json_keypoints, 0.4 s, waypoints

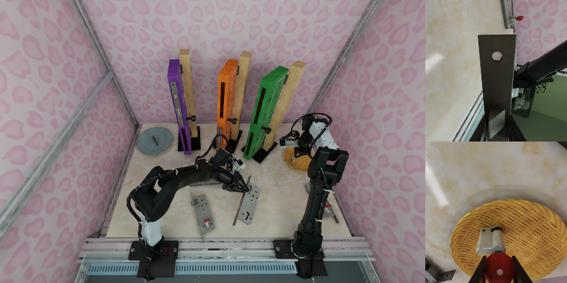R 449 -414 67, -1 0 -100, 97 -25 -1, 26. L 211 -88 137, -36 -83 -43, -17 -40 90, 20. Camera -111 59 883, 63 0 -78, -1 -100 0
{"right": {"points": [450.3, -414.1, 187.2, 427.1, -408.6, 67.4, 471.3, -420.0, 67.0]}, "left": {"points": [254.1, 11.5, 189.1, 208.0, -95.8, 155.0, 214.6, -79.8, 119.1]}}

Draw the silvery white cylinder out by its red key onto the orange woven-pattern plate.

{"right": {"points": [452.1, -414.1, 189.2, 443.1, -412.0, 69.2, 462.5, -416.9, 69.3]}, "left": {"points": [254.1, 11.2, 189.8, 209.6, -92.0, 146.4, 212.8, -83.9, 128.4]}}
